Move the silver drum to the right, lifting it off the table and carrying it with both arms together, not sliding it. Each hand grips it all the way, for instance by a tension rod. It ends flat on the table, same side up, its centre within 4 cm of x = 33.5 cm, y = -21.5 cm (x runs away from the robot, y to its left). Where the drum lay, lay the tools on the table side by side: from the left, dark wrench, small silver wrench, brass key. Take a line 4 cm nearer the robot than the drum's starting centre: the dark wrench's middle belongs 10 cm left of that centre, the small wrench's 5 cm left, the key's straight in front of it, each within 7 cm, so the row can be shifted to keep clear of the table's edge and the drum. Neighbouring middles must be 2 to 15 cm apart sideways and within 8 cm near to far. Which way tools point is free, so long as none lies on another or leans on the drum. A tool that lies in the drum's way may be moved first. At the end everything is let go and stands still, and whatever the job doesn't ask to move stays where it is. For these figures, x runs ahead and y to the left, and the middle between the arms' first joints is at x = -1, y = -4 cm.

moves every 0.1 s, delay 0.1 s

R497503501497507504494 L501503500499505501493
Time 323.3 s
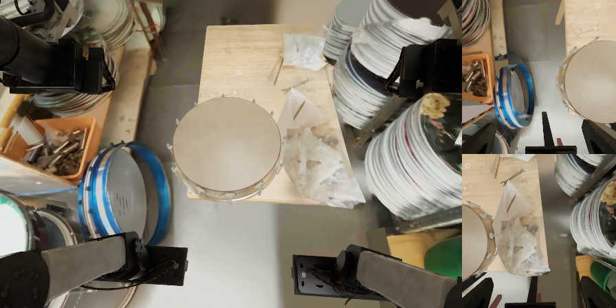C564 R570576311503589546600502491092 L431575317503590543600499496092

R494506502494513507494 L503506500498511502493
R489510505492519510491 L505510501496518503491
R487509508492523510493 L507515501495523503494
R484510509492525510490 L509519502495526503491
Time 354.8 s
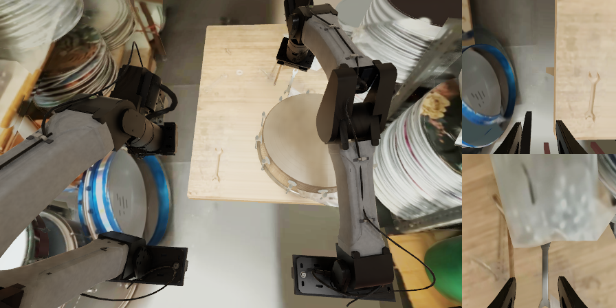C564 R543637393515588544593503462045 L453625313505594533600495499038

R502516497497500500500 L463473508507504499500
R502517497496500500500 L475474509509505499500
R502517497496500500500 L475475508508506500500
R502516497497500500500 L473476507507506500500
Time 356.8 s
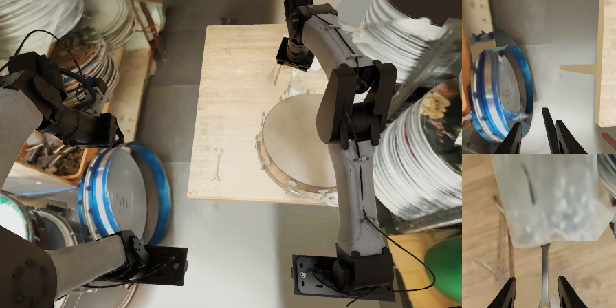C564 R543637393515588544593503463045 L423619315509595531600492495038

R502517497496500500500 L499484505506500501500
R502516497497500500500 L499484505506500501500
R502516498 L499485505507500501500
R502516498497500500500 L499485505507500501500
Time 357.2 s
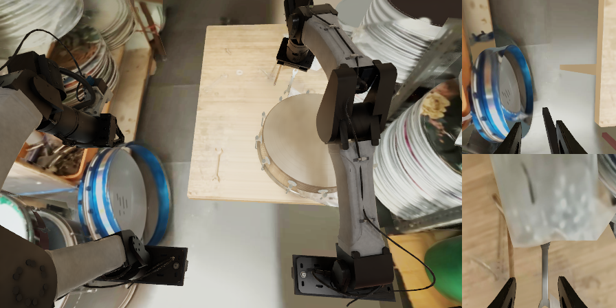C564 R543637393515588544593503463045 L423619315509595531600492495038

R502517497496500500500 L499485505506500501500
R502517497496500500500 L498485505506500502500
R502516497497500500500 L498485505506500502500
R502516498497500501500 L498485505506500502500
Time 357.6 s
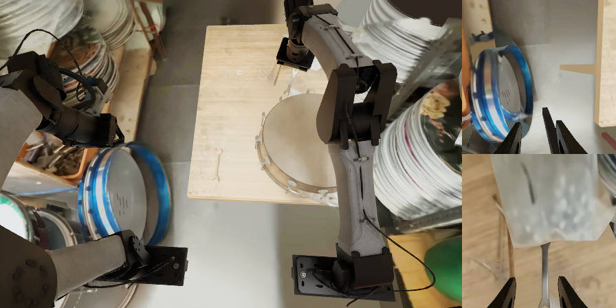C564 R543637393515589544593503463045 L423619315509595531600492495038

R502516498497500500500 L498485505506500502500
R502516498497500500500 L498485505506500502500
R502516498497500500500 L499486504506500501500
R502516498497500500500 L499488503505500501500
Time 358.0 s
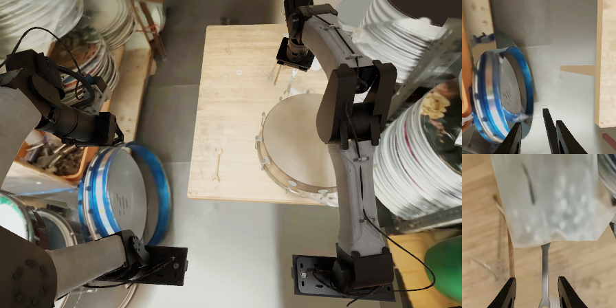C564 R543637393515588544593503463045 L423618316508594532600493495038

R502516498497500500500 L500491502504500501500
R502516498497500500500 L500494501503500500500
R502514498 L500494501
R501510498 L500494501
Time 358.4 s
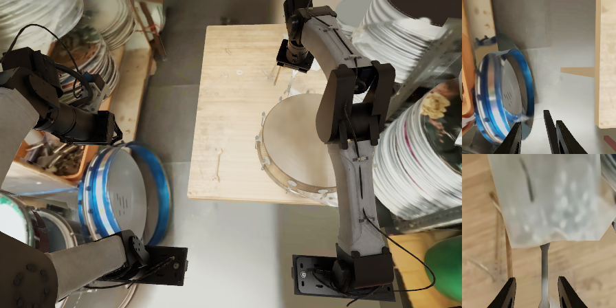C564 R544639393515589543593502462045 L423617316508594534600493495038

R500504499 L500494501
R499503499 L500494501503500500500
R499503498 L500494501
R499503498 L500495501
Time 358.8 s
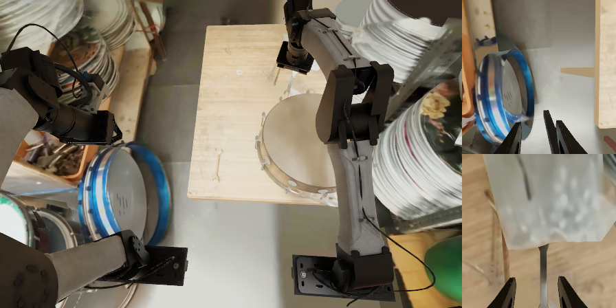C564 R544641393515589542593502462045 L423617316508594534600493495038

R499503498 L500496501
R499502498 L500497501
R499502498 L500497501
R500505497 L500497501
R500507496498500501500 L500497501
